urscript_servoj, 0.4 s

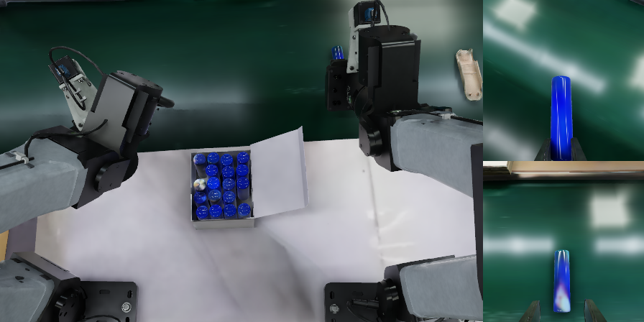R joints 10 87 27 18 4 3, 357 -179 38, 74 6 -66, 8 -100 0, 37. L joints -27 78 24 -8 -36 -51, 276 199 29, 61 34 -71, 53 -84 5, 17. Camera -21 -26 685, 33 2 -94, 1 -100 -2
servoj([0.1689, 1.5116, 0.4704, 0.3127, 0.0625, 0.0601]) # right
rq_move(153) # right
servoj([-0.4700, 1.3572, 0.4236, -0.1326, -0.6252, -0.8901]) # left
rq_move(209) # left

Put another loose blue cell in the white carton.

servoj([0.1679, 1.5136, 0.4752, 0.3121, 0.0604, 0.0604]) # right
rq_move(151) # right
servoj([-0.5278, 1.2788, 0.8852, -0.8148, -0.2981, -0.9094]) # left
rq_move(252) # left
